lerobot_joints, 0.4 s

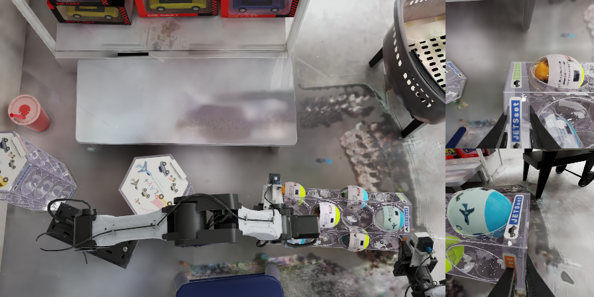R joints -47 157 47 41 -57 -61, 305 -432 126, 75 42 -51, 45 -89 -7, 15. L joints -65 149 92 -32 -19 -85, 235 -65 158, 31 11 -94, 33 -94 -1, 29. Camera 49 -3 1544, 21 9 -97, 38 -92 0
{"right_j1.pos": -47.5, "right_j2.pos": 156.7, "right_j3.pos": 47.0, "right_j4.pos": 40.6, "right_j5.pos": -57.1, "right_j6.pos": -61.0, "right_grip.pos": 16, "left_j1.pos": -65.2, "left_j2.pos": 148.9, "left_j3.pos": 92.4, "left_j4.pos": -31.9, "left_j5.pos": -19.3, "left_j6.pos": -84.6, "left_grip.pos": 30}

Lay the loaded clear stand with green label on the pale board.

{"right_j1.pos": -36.0, "right_j2.pos": 143.6, "right_j3.pos": 38.2, "right_j4.pos": 49.4, "right_j5.pos": -54.6, "right_j6.pos": -45.9, "right_grip.pos": 0, "left_j1.pos": -60.2, "left_j2.pos": 135.7, "left_j3.pos": 82.7, "left_j4.pos": -33.4, "left_j5.pos": -20.0, "left_j6.pos": -80.4, "left_grip.pos": 19}
